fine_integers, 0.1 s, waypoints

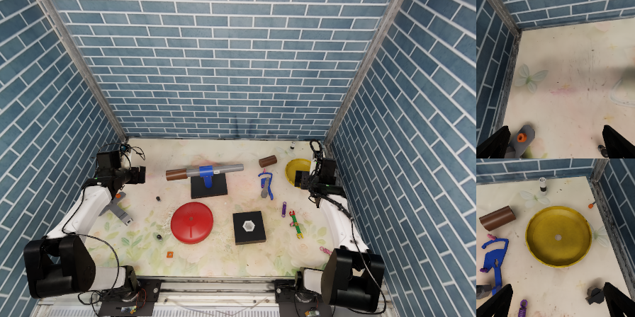R 375 -365 177, 71 -13 -69, -14 -99 5, 92. L 397 366 179, 72 14 -68, 5 -99 -15, 92. Camera -108 -59 899, 63 -1 -78, 0 -100 2
37507,-36483,17680,28003,-1693,11815,9200,39743,36595,17870,-27446,188,-11671,9200

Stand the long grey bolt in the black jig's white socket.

32534,-35280,20314,30746,-80,6559,9200,32951,37675,20310,-30783,38,-6539,9200
